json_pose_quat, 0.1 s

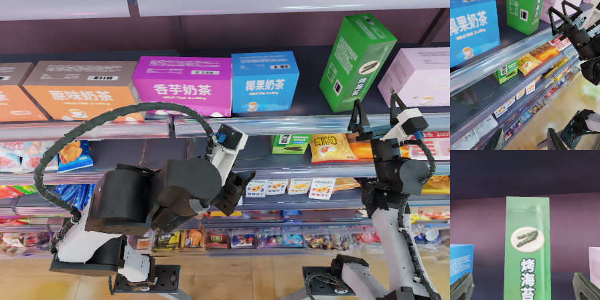R 326 -316 393, 83 16 53, 19 -98 1, 92. L 128 12 407, 64 -64 -42, -67 -73 10, 40. Camera -123 33 837, 57 2 -82, 1 -100 -2
{"right": {"position": [0.326, -0.316, 0.393], "rotation": [0.081, -0.483, -0.049, -0.871], "gripper": 0.092}, "left": {"position": [0.128, 0.012, 0.407], "rotation": [0.233, 0.796, -0.280, 0.483], "gripper": 0.040}}

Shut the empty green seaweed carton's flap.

{"done": true}
